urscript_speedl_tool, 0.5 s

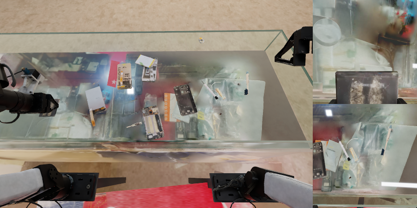R 323 247 240, 0 88 48, 100 1 -1, 95. L -423 487 241, 0 94 33, 100 -1 2, 60. Camera 559, -1 89 45, 100 2 0

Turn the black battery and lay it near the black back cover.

speedl(in_tool([0.000, 0.000, 0.000, 0.00, 0.00, 0.00]), a=5) # right
rq_move(0) # right
speedl(in_tool([0.161, -0.026, -0.045, 0.17, 0.44, 0.40]), a=5) # left
rq_move(100) # left
